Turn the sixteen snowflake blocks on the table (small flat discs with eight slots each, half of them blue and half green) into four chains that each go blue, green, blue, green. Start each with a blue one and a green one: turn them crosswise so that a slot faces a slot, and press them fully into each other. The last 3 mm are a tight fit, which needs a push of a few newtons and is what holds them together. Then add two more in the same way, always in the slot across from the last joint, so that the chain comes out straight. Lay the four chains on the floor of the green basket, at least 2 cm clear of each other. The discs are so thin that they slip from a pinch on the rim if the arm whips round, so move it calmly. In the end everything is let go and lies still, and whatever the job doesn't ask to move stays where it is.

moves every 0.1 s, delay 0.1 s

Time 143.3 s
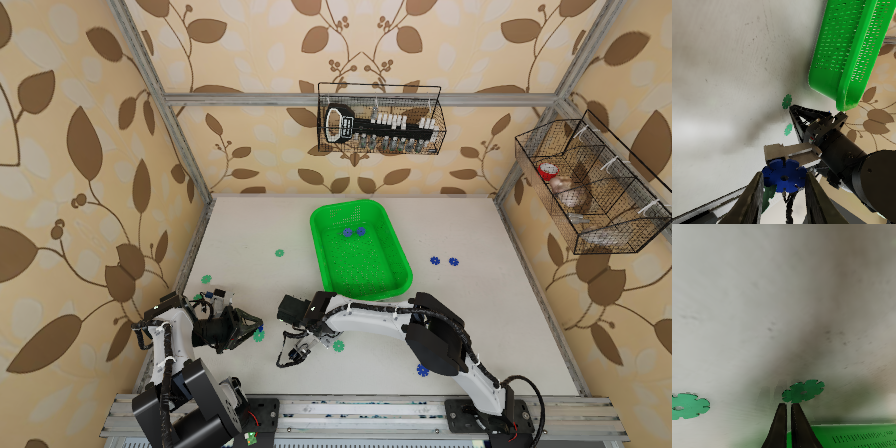C550 R490717334503594533428479567005 L448690324571563533554422533031

hold
R498499502
R496497503
R496497503
R494498505
R494502506
R493505507
R495508506
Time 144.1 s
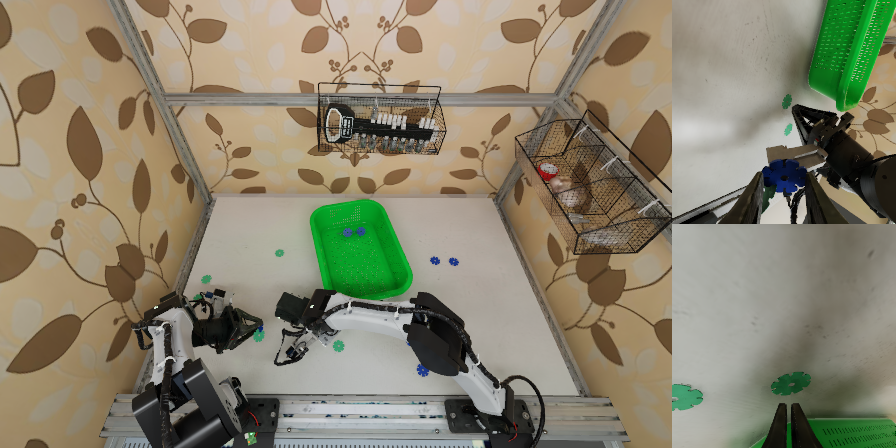C550 R488714335501594534429477566005 L448690324571563533554422533031

R499513504499501497500
R503516502498501495500
R503516502498501495500
R503516503498500496500
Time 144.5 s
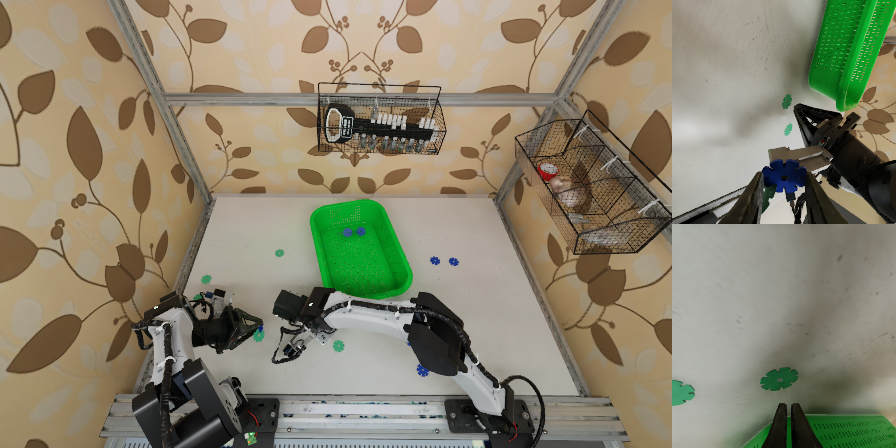C550 R487713336501594534429476566005 L448690324571563533554422533031

R502515503498500496500
R502513502499500497500
R501508501
hold
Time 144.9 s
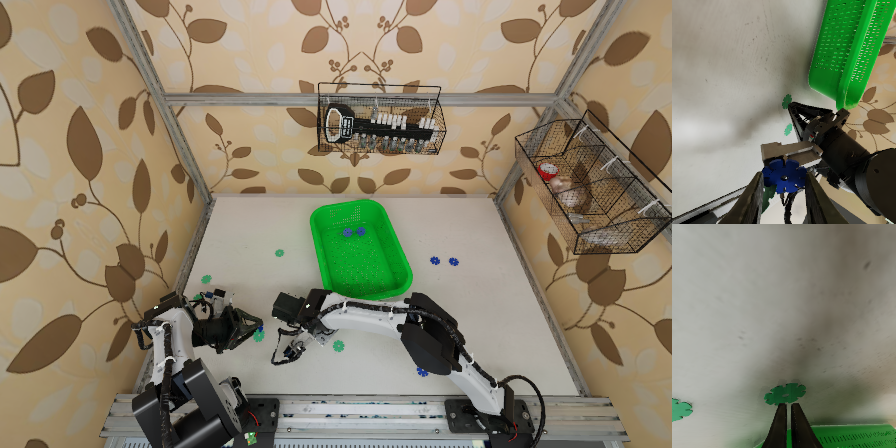C550 R487716335503594533428479567005 L448690324571563533554422533031

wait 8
R501500502
R502501504500501501500
R502502504
R502504502
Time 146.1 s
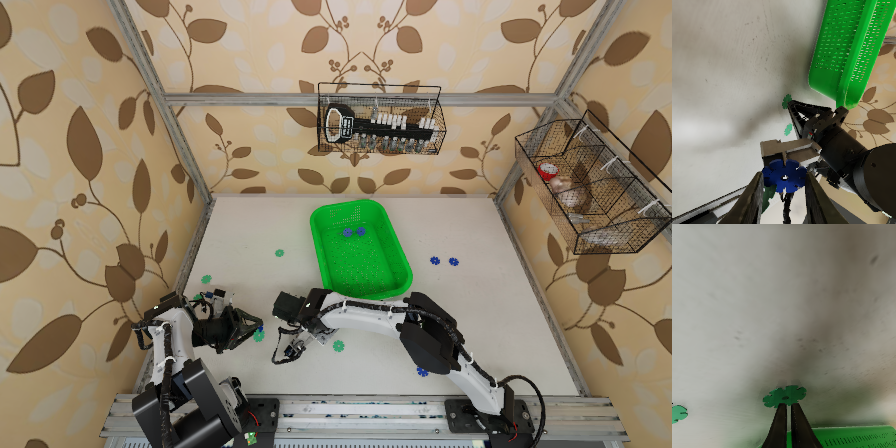C550 R487717337503594533429479567005 L448690324571563533554422533031

R502505500
R502506498
R502506498
R501506498
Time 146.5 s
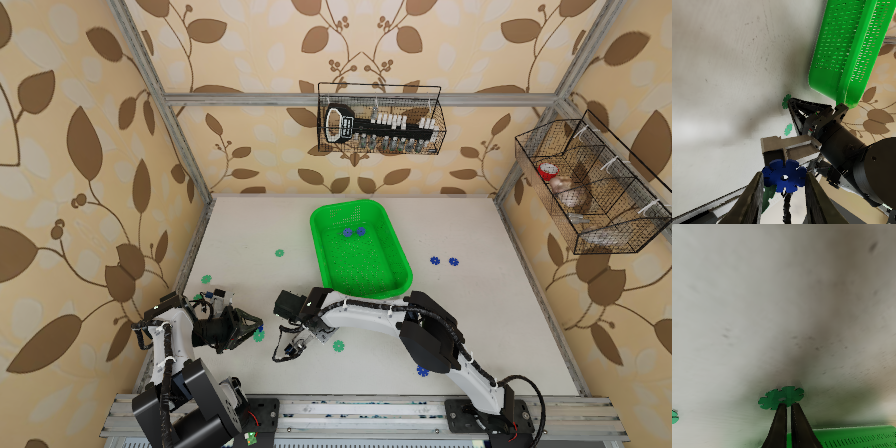C550 R488717337503594533429478567005 L448690324571563533554422533031

R501505498
R502505498
R502505498
R502505498
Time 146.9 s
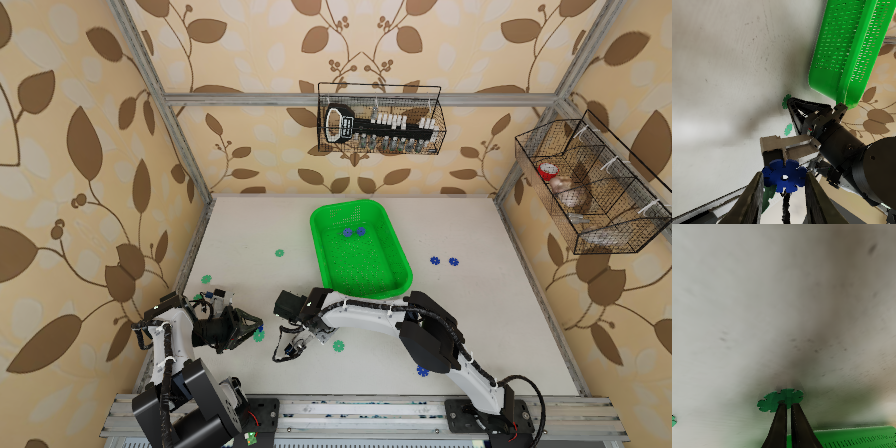C550 R487718337502594533429478567005 L448690324571563533554422533031

R502504498
R502504498
R502504498
R502503498
R500503493
R497503489
R495503486
R493503484
R491503480
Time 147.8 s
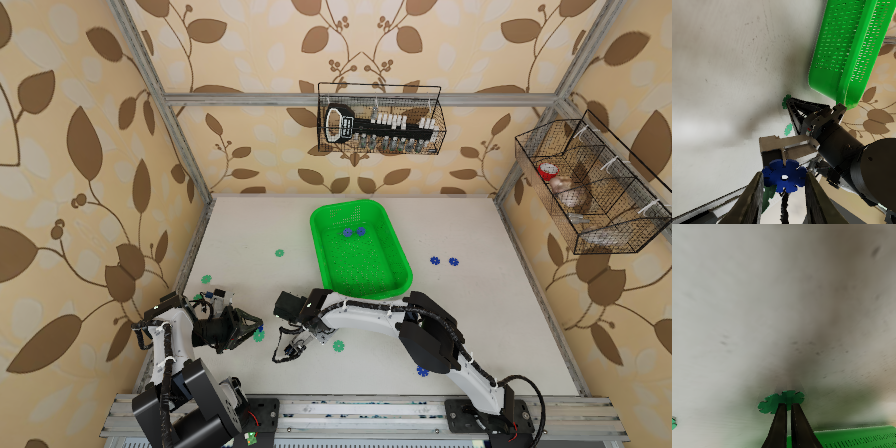C550 R487718337502594534429478567005 L448690324571563533554422533031

R489503479
R489503479
R489503480
R489503480
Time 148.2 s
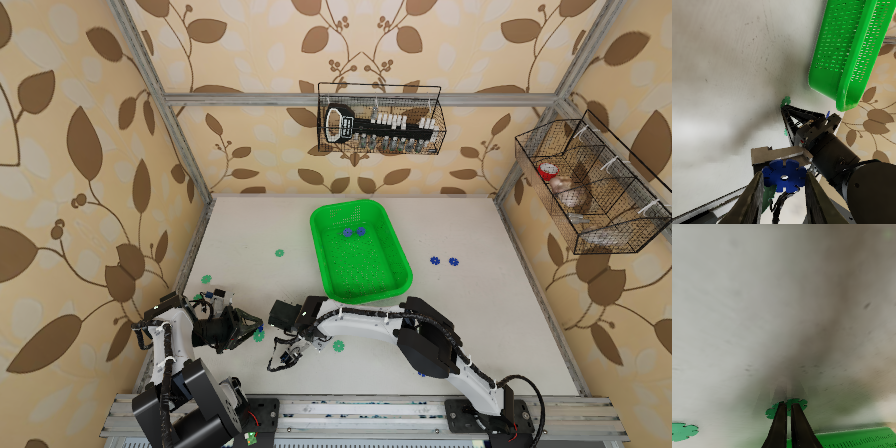C550 R485718332503594535429477566005 L448690324571563533554422533031

R489502481
R488502481
R489502480
R491502484
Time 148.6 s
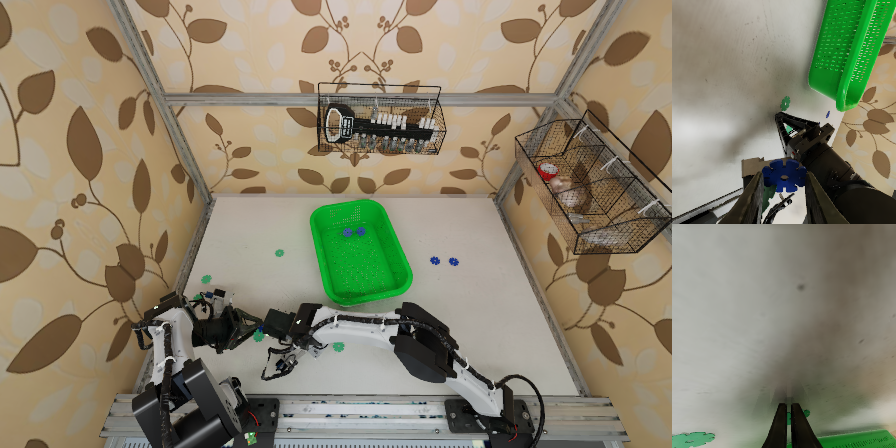C550 R482718328503594535429477566005 L448690324571563533554422533031

R494502488
R496496492
R497490494
R496484494498501500540
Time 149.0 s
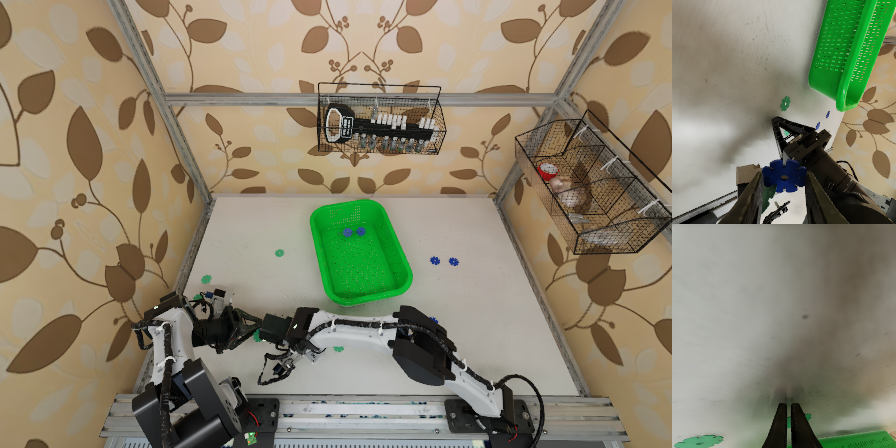C550 R481718326503594534429478567005 L448690324571563533554422533031

R495478494499501501540
R495482494499501501528
R497489494499501500507
R498492494
